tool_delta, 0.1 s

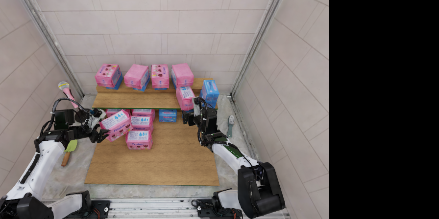R 140 645 530, -27 30 92, -96 0 -28, 92. L -278 629 410, 67 52 53, -62 1 78, 66. Camera 860, -1 77 64, 100 1 0

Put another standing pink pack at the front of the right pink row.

R505494513503498502501 L498452498522494511459
